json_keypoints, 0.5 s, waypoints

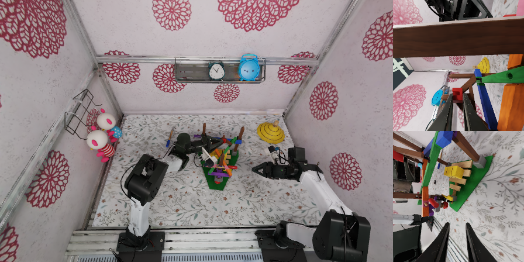R 267 -220 144, 35 71 -61, 16 -68 -71, 29. L 379 -52 219, 17 -98 6, 6 -5 -100, 19. Camera -93 83 909, 62 -3 -79, -2 -100 2
{"right": {"points": [225.0, -305.8, 216.5, 262.8, -203.4, 161.1, 270.8, -236.8, 126.3]}, "left": {"points": [358.4, 65.8, 212.1, 380.6, -53.1, 200.2, 378.2, -51.1, 238.7]}}

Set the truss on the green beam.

{"right": {"points": [225.0, -305.8, 216.6, 262.7, -203.0, 161.6, 270.9, -237.1, 126.0]}, "left": {"points": [358.7, 69.2, 229.5, 381.4, -49.1, 226.8, 380.4, -48.0, 246.7]}}
